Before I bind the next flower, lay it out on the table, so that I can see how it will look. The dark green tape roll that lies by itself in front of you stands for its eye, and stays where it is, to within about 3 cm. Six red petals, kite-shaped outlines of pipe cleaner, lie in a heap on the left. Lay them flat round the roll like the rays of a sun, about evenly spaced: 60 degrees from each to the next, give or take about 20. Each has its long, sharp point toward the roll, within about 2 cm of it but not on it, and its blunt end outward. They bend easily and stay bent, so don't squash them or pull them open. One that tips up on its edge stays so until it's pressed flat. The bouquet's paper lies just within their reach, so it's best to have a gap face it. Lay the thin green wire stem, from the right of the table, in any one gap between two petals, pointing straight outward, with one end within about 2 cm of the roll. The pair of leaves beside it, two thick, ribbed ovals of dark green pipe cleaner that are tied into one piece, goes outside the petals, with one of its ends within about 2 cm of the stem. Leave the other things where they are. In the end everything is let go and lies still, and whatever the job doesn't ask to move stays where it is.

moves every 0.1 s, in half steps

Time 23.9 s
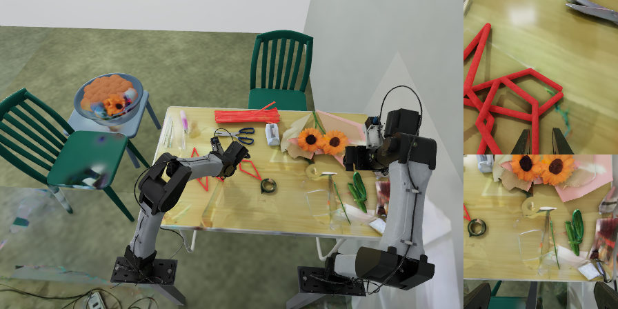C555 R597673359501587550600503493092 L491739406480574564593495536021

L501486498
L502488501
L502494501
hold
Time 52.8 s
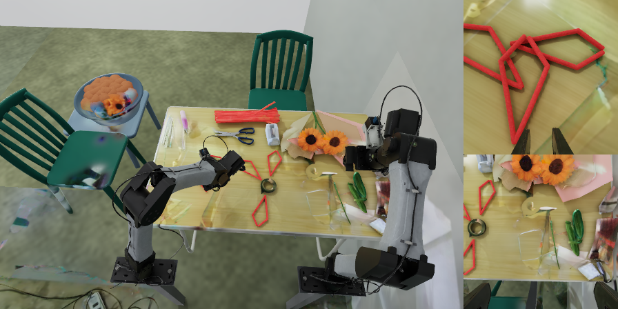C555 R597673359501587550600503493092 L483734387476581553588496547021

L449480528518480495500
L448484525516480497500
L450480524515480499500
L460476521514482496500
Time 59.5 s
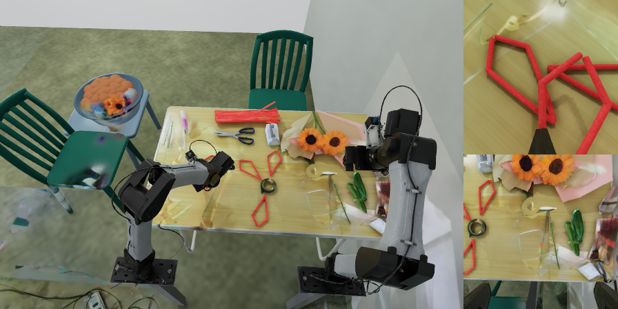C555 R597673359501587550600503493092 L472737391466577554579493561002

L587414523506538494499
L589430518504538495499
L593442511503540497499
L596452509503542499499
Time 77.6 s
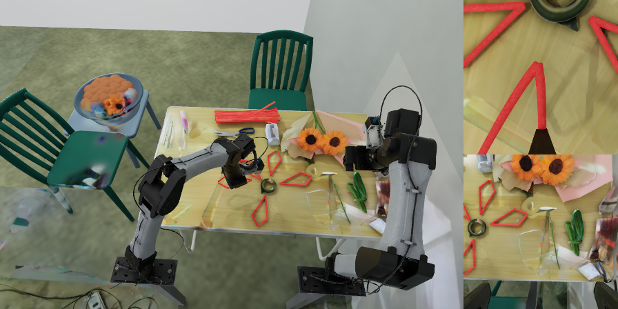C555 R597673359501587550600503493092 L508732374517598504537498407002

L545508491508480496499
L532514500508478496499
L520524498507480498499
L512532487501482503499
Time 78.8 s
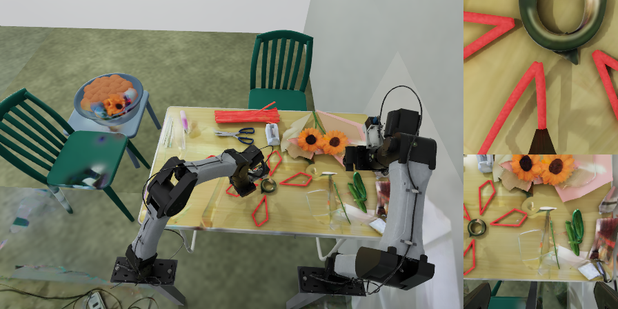C555 R597673359501587550600503493092 L515741372519598508551497414002

L496508492503494503499
L498504493504496501499
L498502493
L498500493
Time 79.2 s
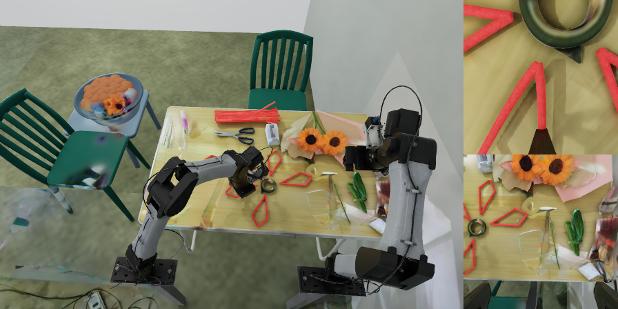C555 R597673359501587550600503493092 L514743372519598508552497415002

L499498496
L501496496
L503492499
L502490501
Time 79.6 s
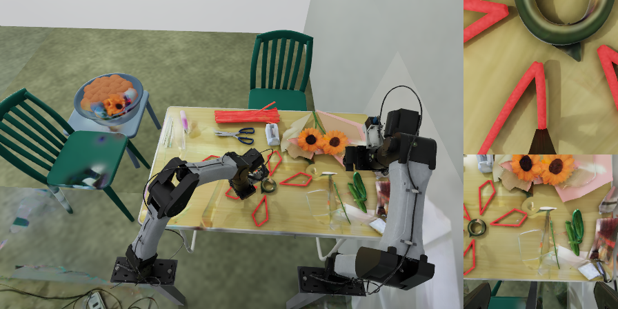C555 R597673359501587550600503493092 L514744371517598509553498415002

L501490503
L501490503
L501488503
L501488503
L501488503
L501490503
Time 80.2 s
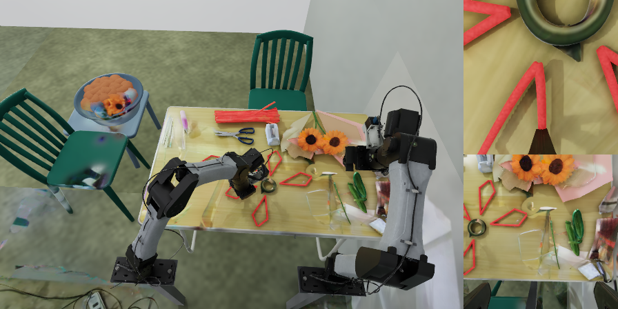C555 R597673359501587550600503493092 L514743371518598510553499415002

L502494501
L500500500
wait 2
L505504497515500505499
L508506494529500507499
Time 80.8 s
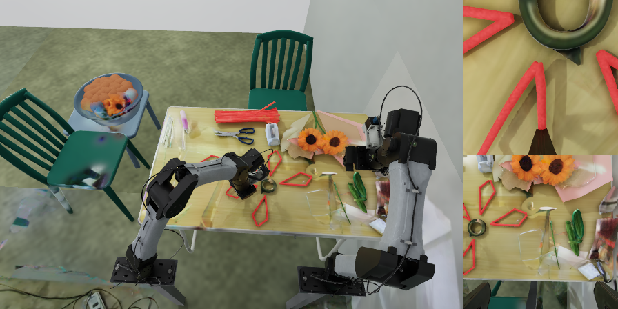C555 R597673359501587550600503493092 L515743371518597514553502415002

L503510490524500510499
L495512494513498511499
L490512505506496508499
L491514508503496505499
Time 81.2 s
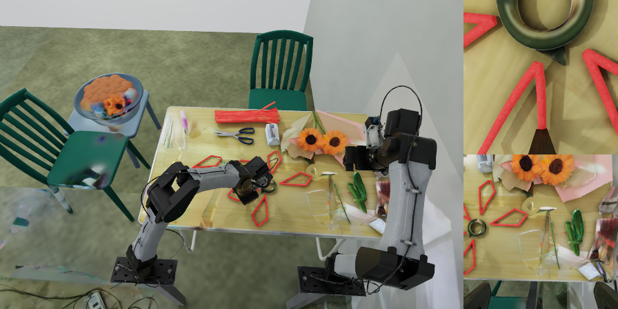C555 R597673359501587550600503493092 L516744369515597521551511415002

L492514504501496504521
L493514502499496504521
L493514502499496504513
L493514502
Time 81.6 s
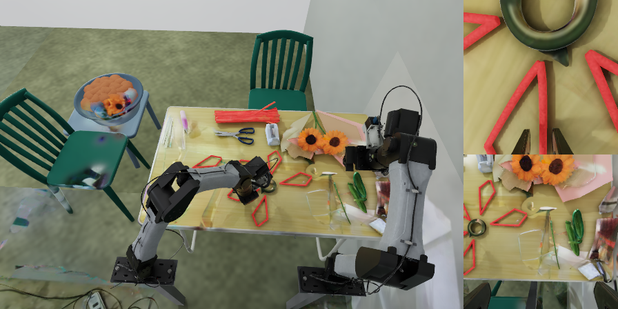C555 R597673359501587550600503493092 L516744369515596522551511415021

L493514502
L493514502
L497498503502498501500
L503480505504500495500
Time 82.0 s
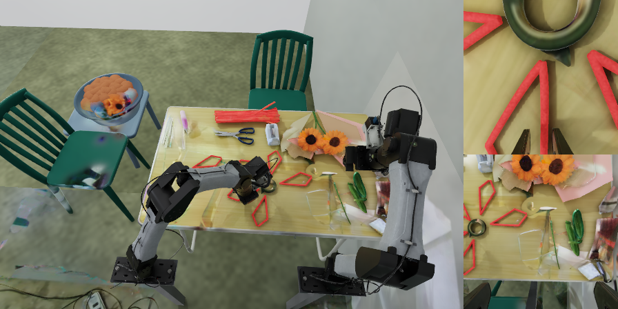C555 R597673359501587550600503493092 L516744369515596522552512415021

L508454509507500490500
L513428512511500485500
L500412534511500485500
L483414553507500490500
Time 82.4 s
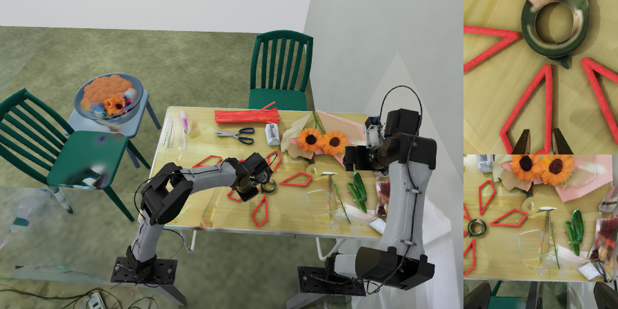C555 R597673359501587550600503493092 L515737371518595526553512416021

L466436573505496491500
L469446585507496483500
L468452582508496482500
L486456556505500483500
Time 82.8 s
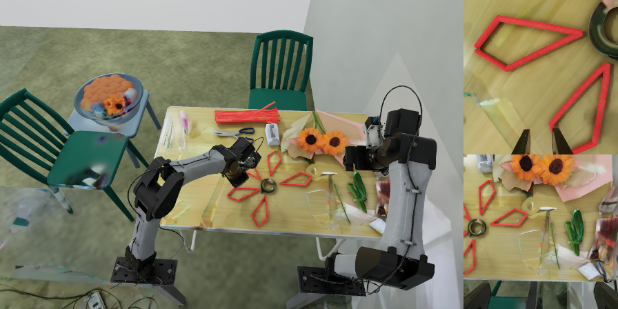C555 R597673359501587550600503493092 L507733384518594529560512421021

L485460554507498479500
L484462562510494474500
L471466571509490471500
L471478545504492480500
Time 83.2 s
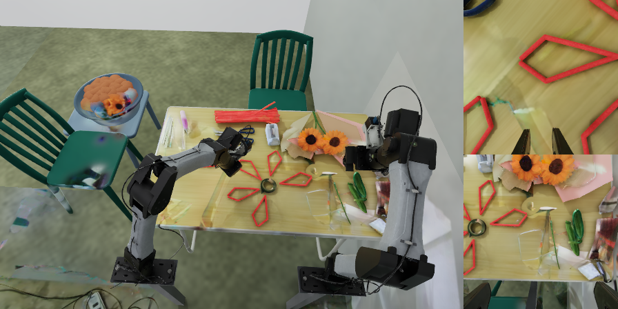C555 R597673359501587550600503493092 L502730395526590536568510427021

L468488540504492482500
L468490547504492480500
L466488554505490477500
L468488547504490480500
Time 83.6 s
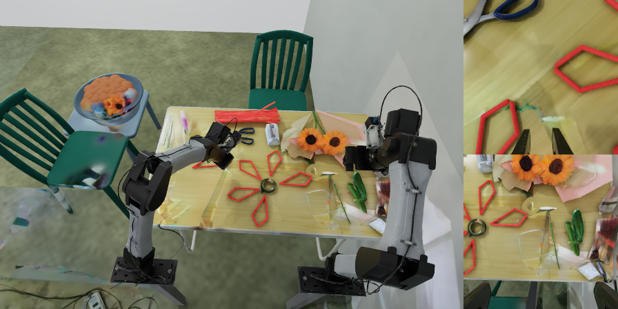C555 R597673359501587550600503493092 L496730405530586542574507433021

L475502534504492482500
L484512524504492482500
L485516520504492482500
L481518519500492485500
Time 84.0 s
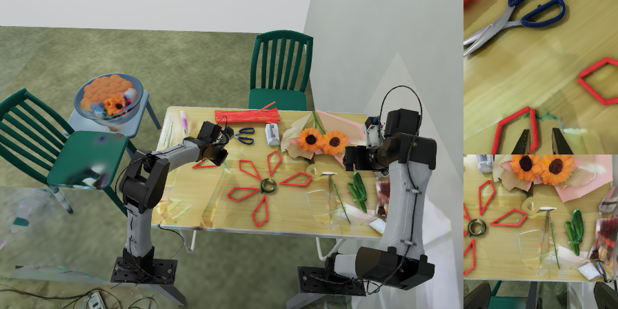C555 R597673359501587550600503493092 L492732411533581548578504438021

L484516516500492487500
L491514510499496489500
L496520501497496491500
L499524497497496491500
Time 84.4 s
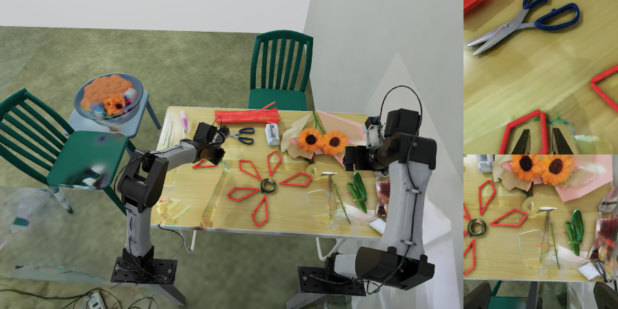C555 R597673359501587550600503493092 L490733413535578552581503442021

L499526497499494489500
L499528497499494489500
L497530495499494491500
L497522497496496492500
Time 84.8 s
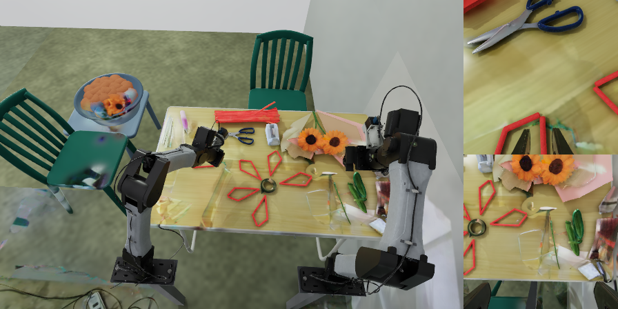C555 R597673359501587550600503493092 L490735413536575555583500445021

L497518497495498496500
L498514499
L498514499
L498514499
L499514497
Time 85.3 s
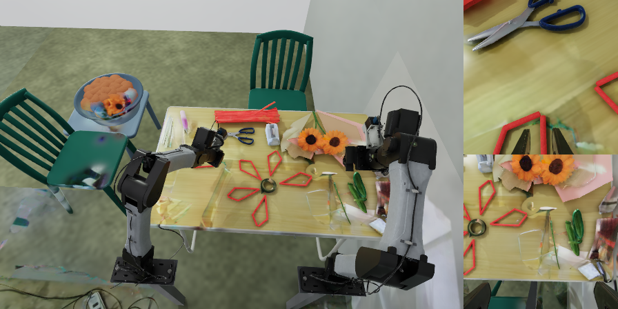C555 R597673359501587550600503493092 L490735413536575555584499446021

L501514498
L501514496
L501510496
L501504498
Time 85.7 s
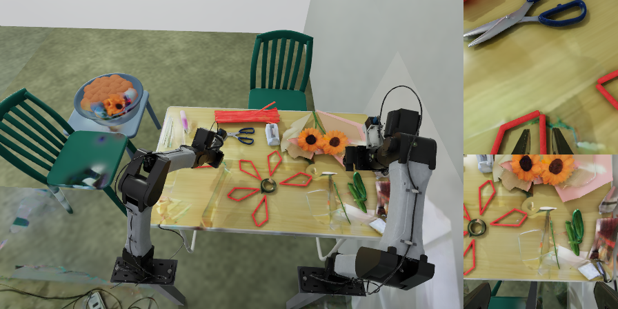C555 R597673359501587550600503493092 L490737413537576554584498445021

hold
hold
L503514499497500501500
L503524497495500503500
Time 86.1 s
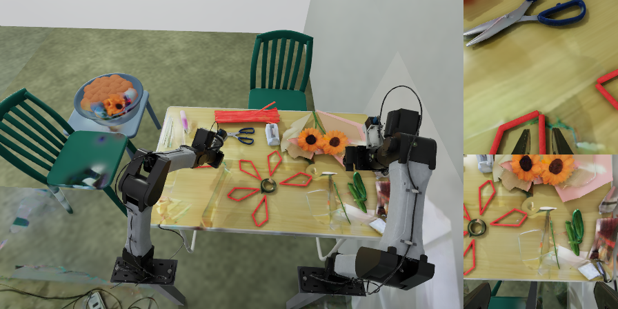C555 R597673359501587550600503493092 L490738413537576553584498445021

L504530495495498503500
L505522497495498503500
L505516497
L505514497497500503500
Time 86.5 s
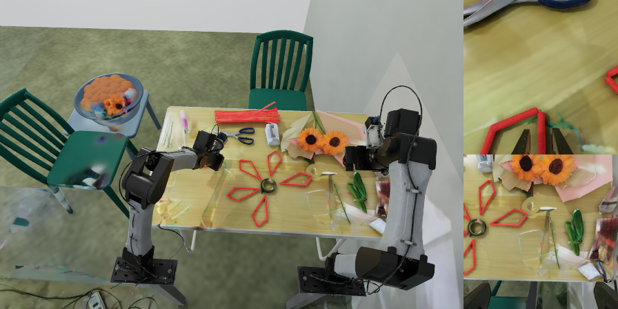C555 R597673359501587550600503493092 L490743412536579551584497446021

L503512497
L503512497
L503510499499500504500
L503510497
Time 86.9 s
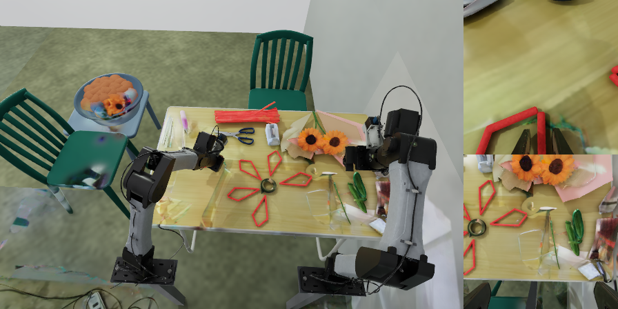C555 R597673359501587550600503493092 L490745412535579550584497446021

L503506497
hold
hold
L502500501499500502479
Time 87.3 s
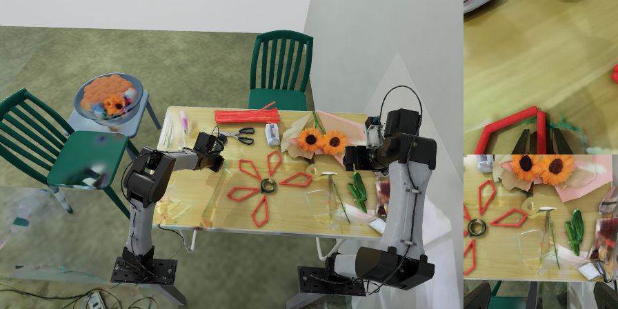C555 R597673359501587550600503493092 L490745411535579550584497446013

L503500499499500502479
L502500501499500502495
hold
hold
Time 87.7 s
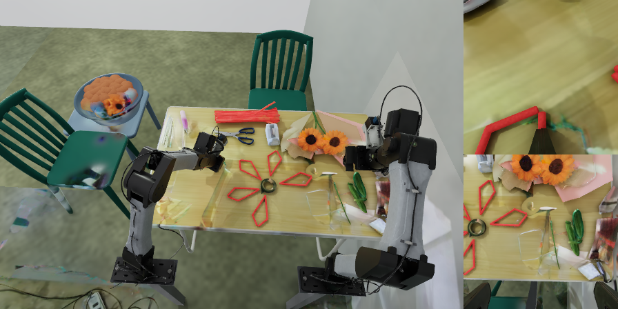C555 R597673359501587550600503493092 L489745411535580550584497446001

hold
L503490503503500499499
L505480506
L506462508508500496499
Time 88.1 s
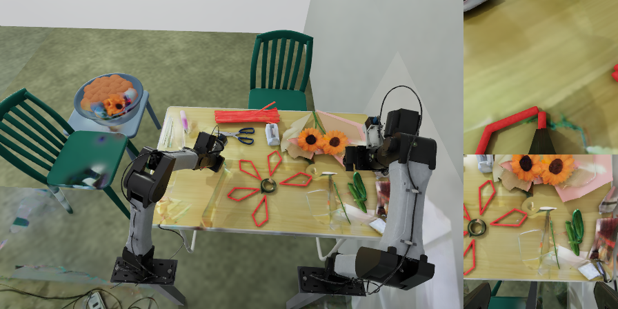C555 R597673359501587550600503493092 L489745411534580549584497446001

L508444513513500493499
L521416507513508493499
L535388501513516493499
L559380492515524492499
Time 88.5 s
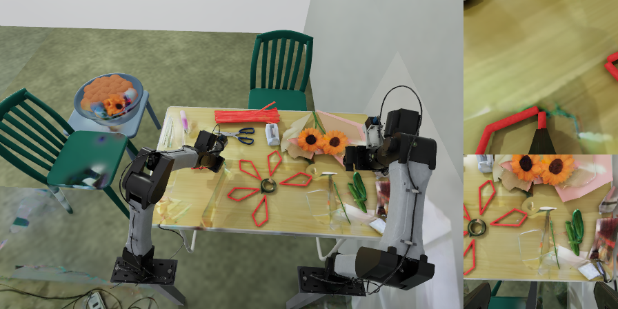C555 R597673359501587550600503493092 L490742409534583545583496445001

L582380486521530488499
L589398470518534489499
L567422475514526490499
L565430474514526490499
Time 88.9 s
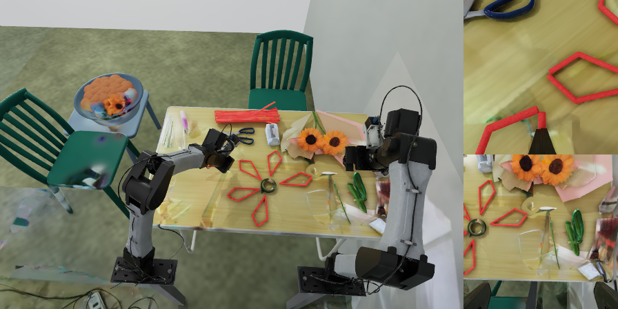C555 R597673359501587550600503493092 L500736403540581542575496434001

L570430470514526490499
L582428461514530490499
L572426472514526488499
L570424472514526488499
